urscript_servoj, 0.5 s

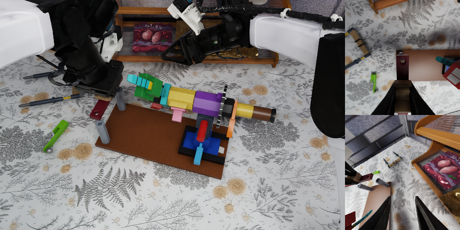R joints 19 131 107 -23 -49 -17, 499 -5 130, 19 85 -49, 86 -38 -33, 49. L joints -25 104 90 -59 -1 -8, 368 135 134, 26 -10 -96, -30 -95 1, 26. Camera -30 4 590, 59 -2 -81, -2 -100 1
servoj([0.3253, 2.2919, 1.8694, -0.4009, -0.8542, -0.3021]) # right
rq_move(122) # right
servoj([-0.4418, 1.8207, 1.5628, -1.0332, -0.0194, -0.1393]) # left
rq_move(186) # left

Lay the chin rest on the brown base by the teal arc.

servoj([-0.4433, 1.8575, 1.5255, -0.9852, -0.0180, -0.1441]) # left
rq_move(255) # left
